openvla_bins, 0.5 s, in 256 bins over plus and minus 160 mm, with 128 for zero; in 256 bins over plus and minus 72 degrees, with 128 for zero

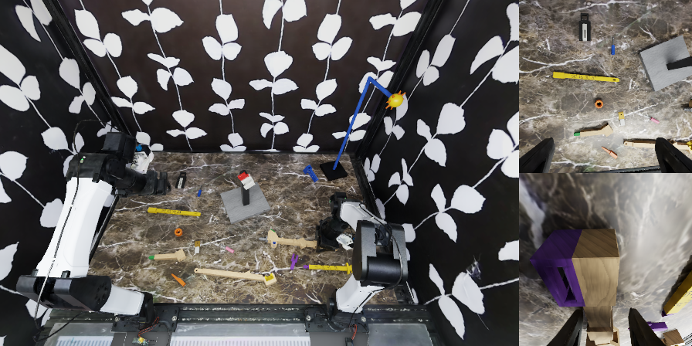R 226 276 903, -28 67 68, -13 68 -72, 43. L -331 51 731, 9 27 96, 100 -6 -8, 93. Camera 892, 1 -64 -77

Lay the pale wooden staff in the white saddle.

127 128 128 128 128 128 115 128 128 128 128 128 128 255
